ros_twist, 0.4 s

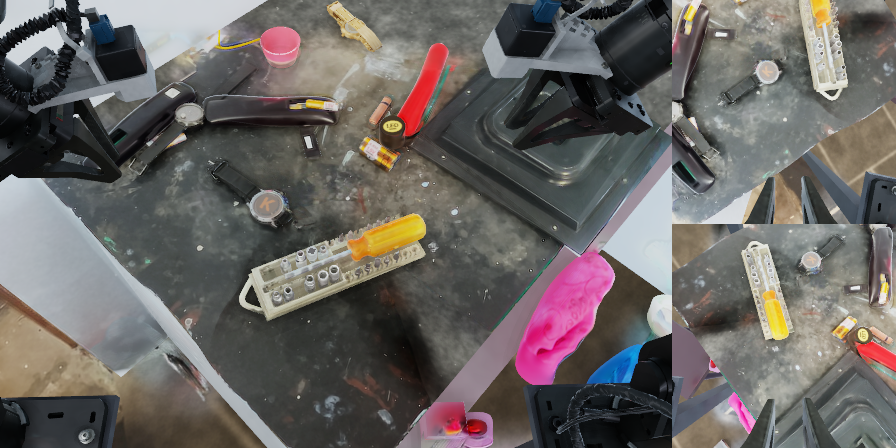R 233 -187 185, -4 57 -82, 99 10 2, 20. L 212 193 171, 5 -48 -88, -97 -21 7, 19. Camera -85 -1 569, 50 -3 -87, -3 -100 2

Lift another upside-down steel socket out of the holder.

right_twist: {linear: {x: -0.028, y: 0.115, z: -0.042}, angular: {x: -0.29, y: -0.08, z: 0.18}}
right_gripper: {position: 0.019}
left_twist: {linear: {x: 0.021, y: 0.039, z: 0.010}, angular: {x: -0.26, y: -0.05, z: -0.13}}
left_gripper: {position: 0.020}
